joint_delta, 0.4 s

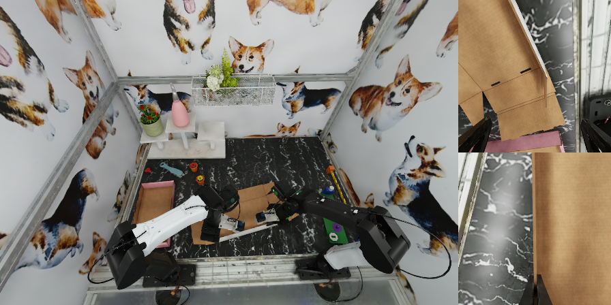R joints 33 81 43 -42 -25 -68, 171 -107 58, -10 45 -89, 97 23 1, 3. L joints -51 80 64 -74 0 51, 139 125 132, 0 0 -100, -98 22 0, 91. Camera -121 78 895, 65 -3 -76, -4 -100 0

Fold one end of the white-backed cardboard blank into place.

R499502486483557502497 L499507373633500499501
